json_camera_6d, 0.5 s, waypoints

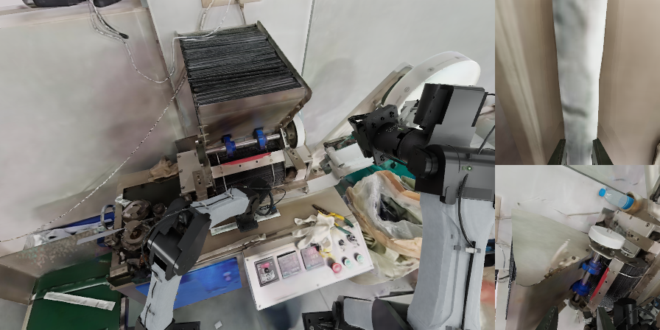R 238 -85 520, -25 -37 89, 45 77 45, 34. L -14 215 889, -7 48 88, 29 85 -44, 22. Camera 832, -3 -65 -76
{"right": {"position": [0.238, -0.085, 0.520], "rotation": [0.857, -0.515, 0.020, 0.453, 0.771, 0.447], "gripper": 0.034}, "left": {"position": [-0.014, 0.215, 0.889], "rotation": [0.954, -0.226, 0.197, 0.292, 0.850, -0.438], "gripper": 0.022}}

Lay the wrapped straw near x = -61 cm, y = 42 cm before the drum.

{"right": {"position": [0.238, -0.085, 0.520], "rotation": [0.856, -0.516, 0.020, 0.454, 0.771, 0.448], "gripper": 0.034}, "left": {"position": [-0.005, 0.207, 0.891], "rotation": [0.964, -0.214, 0.159, 0.263, 0.862, -0.434], "gripper": 0.011}}
